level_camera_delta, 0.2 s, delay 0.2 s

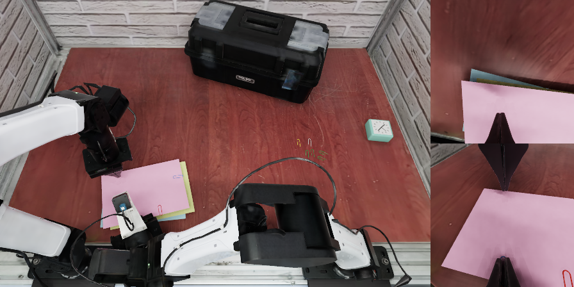R -196 673 216, -40 51 76, 89 4 45, 7. L -246 654 324, 0 100 -5, 92 2 38, 0. Camera 707, 0 85 53, 100 0 0

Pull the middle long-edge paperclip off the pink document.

R508521502506504497493 L516519478504496499500
